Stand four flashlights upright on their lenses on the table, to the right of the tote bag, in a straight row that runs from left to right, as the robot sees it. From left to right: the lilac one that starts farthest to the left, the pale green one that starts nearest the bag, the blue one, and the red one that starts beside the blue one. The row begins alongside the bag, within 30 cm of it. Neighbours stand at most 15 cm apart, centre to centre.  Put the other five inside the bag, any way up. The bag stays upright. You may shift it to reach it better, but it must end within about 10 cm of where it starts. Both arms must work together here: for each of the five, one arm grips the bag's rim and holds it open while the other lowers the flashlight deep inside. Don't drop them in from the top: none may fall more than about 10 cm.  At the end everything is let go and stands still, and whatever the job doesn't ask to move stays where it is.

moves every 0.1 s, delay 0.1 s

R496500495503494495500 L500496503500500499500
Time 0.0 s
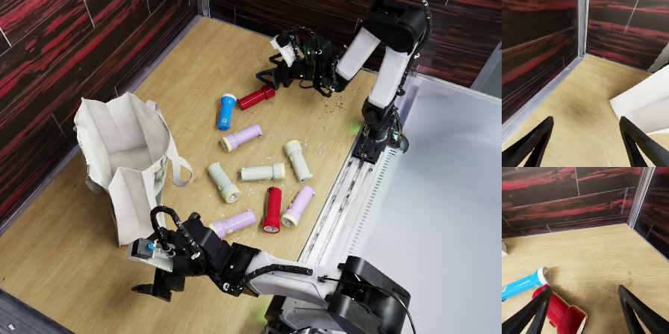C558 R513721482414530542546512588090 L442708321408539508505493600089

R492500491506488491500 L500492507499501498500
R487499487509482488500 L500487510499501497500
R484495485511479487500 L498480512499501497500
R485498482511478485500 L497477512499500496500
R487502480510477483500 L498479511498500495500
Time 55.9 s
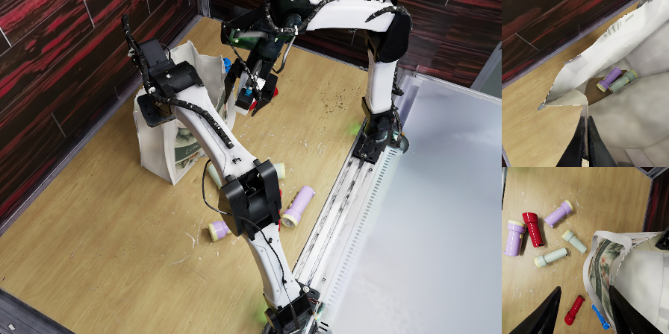C558 R497681404463590476409470529064 L450682404469584545587507548003

R529511486501505495500 L505508496497500497498
R527511487501506495500 L505508497497500497498
R528513487501507495500 L505508496497500497498
R531518484502508494500 L505508496497500496498
R525513486501507496500 L505508496497500497498
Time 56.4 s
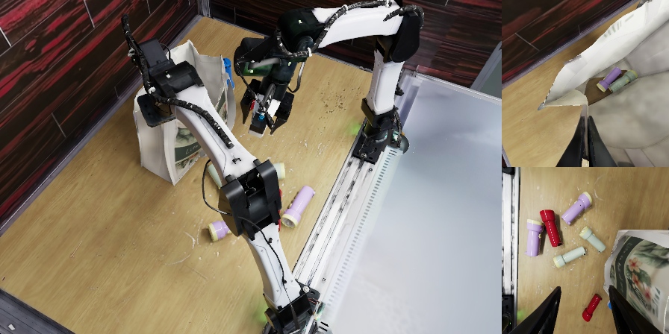C558 R508690396474595482407480531064 L450682404469584545587507548003

R523514487501508496500 L505508496497500497498
R523515487501508496500 L505508497497500497498
R528520485501509494500 L505508496497500496498
R523515487500507496500 L505508496497500496498
R522516488500508496500 L505508496497500497498
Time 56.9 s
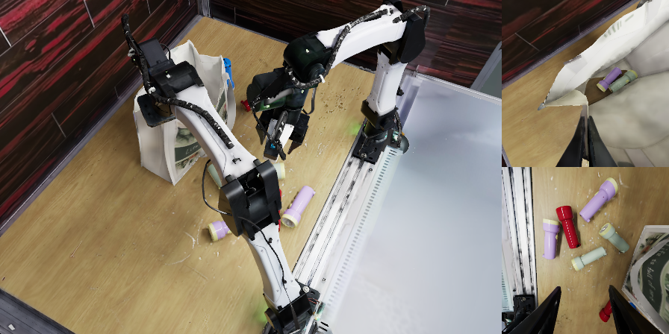C558 R519700389484598488407489535064 L450682404469584545587507548003

R522517488501509496500 L505507497497500497498
R526522485502510495500 L505508497497500497498
R522517487501508496500 L505508497497500497498
R521521488502509496500 L505507497497500497498
R520525489503510495500 L505507497497500497498
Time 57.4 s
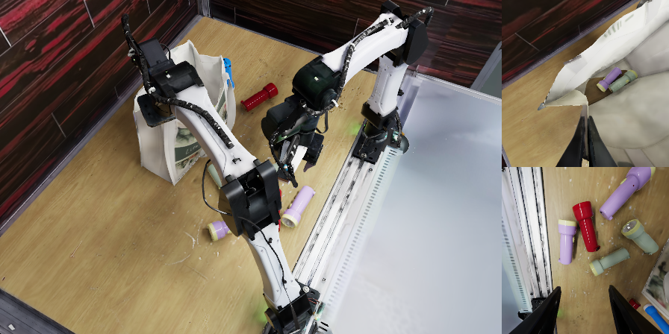C558 R528708382491599493408495540064 L450682404469584545587507548003

R521530489504511494500 L505507497497500497498
R520528489504509494500 L504507497498500497498
R515525493503509496500 L505507497498500497498
R510521496502509497500 L505508497497500497498
R508518498501508498500 L505508496497500497498
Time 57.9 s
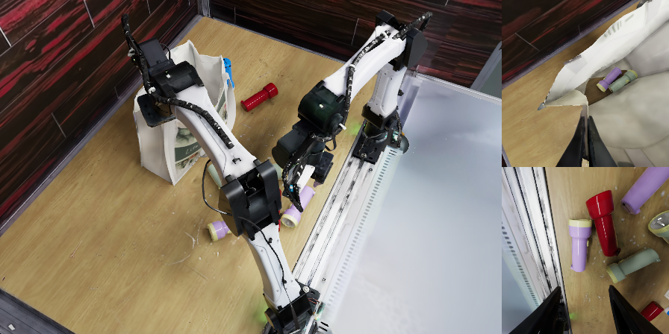C558 R535717378497600498412498547064 L450682404469584545587507548003

R507516498501506498500 L505508496497500497498
R507514498501505498500 L505508496497500496498
R507512499501504498500 L505508496497500496498
R507512500501504498500 L505508496497500497498
R507512501501504498500 L505507497497500497498
